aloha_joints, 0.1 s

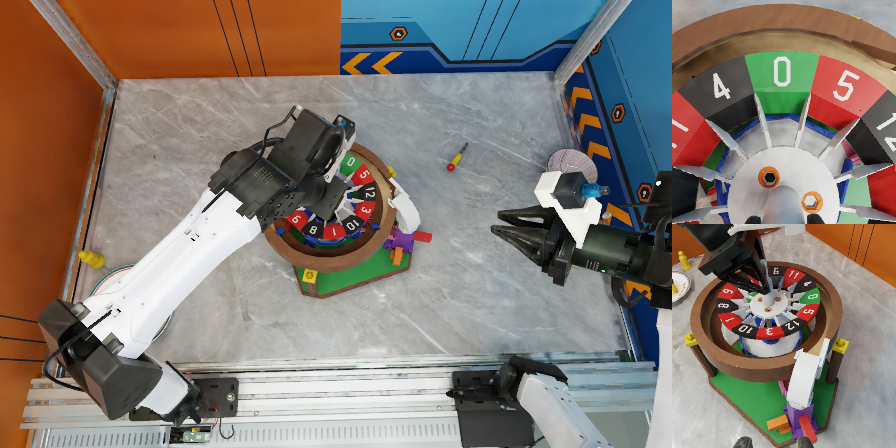R joints -16 61 75 -76 -59 -55, 220 -215 335, 47 76 -45, 84 -54 -3, 19. L joints -41 100 97 -56 -3 -5, 338 26 224, 42 -30 -86, -58 -82 0, 20. Camera 33 21 837, 36 -1 -93, -3 -100 0
[-0.718, 1.747, 1.695, -0.979, -0.044, -0.086, 0.22, -0.272, 1.057, 1.314, -1.329, -1.038, -0.957, 0.20]

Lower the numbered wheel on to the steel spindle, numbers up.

[-0.716, 1.743, 1.653, -0.962, -0.044, -0.086, 0.16, -0.272, 1.057, 1.314, -1.329, -1.038, -0.957, 0.20]
